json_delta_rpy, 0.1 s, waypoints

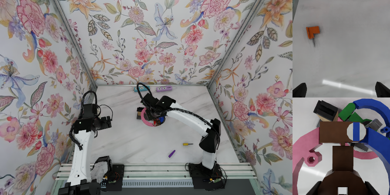R 290 20 202, 39 10 -91, 32 -95 3, 54. L 226 344 197, 46 8 -88, 24 -97 4, 90. Camera -128 70 892, 63 -1 -77, -1 -100 0

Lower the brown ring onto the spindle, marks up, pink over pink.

{"right": {"position": {"x": 44.9, "y": -6.2, "z": 8.3}, "rotation": {"roll": 1.6, "pitch": -1.4, "yaw": 21.4}, "grip": 0.14}, "left": {"position": {"x": -0.7, "y": 0.2, "z": 0.0}, "rotation": {"roll": 0.1, "pitch": 0.1, "yaw": 0.0}}}
